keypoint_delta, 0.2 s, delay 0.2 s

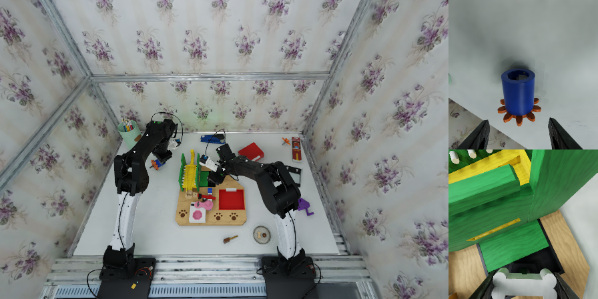R -62 829 525, -55 80 25, 40 -1 92, 56. L -339 806 613, -36 93 7, 67 30 -68, 61. Camera 887, 0 77 64, 100 0 0

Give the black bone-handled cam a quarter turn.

R488506477537502587525504496 L500500500503502497497499503
